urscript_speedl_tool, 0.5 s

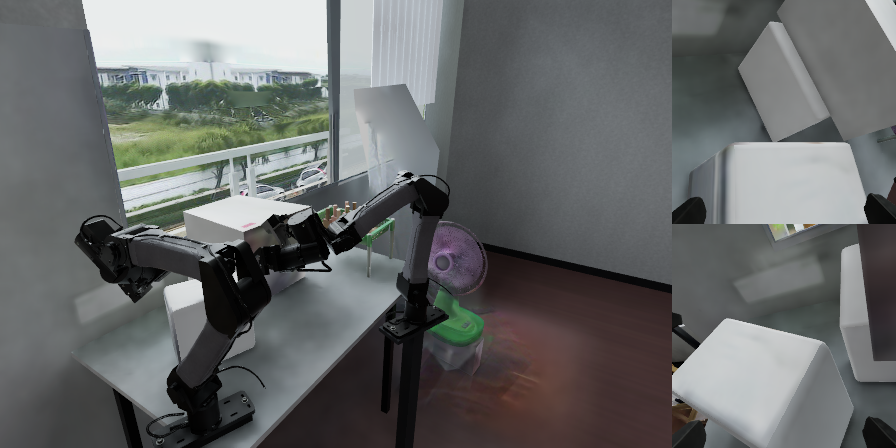R -206 466 912, -91 34 24, 37 40 84, 91. L -411 441 827, 4 50 87, 76 -58 30, 92. Camera 705, 0 36 93, 100 0 0

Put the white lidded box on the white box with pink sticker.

speedl(in_tool([-0.042, -0.016, 0.028, 0.02, 0.12, 0.04]), a=5) # right
rq_move(0) # right
speedl(in_tool([-0.016, -0.011, -0.005, -0.01, 0.00, -0.01]), a=5) # left
rq_move(1) # left
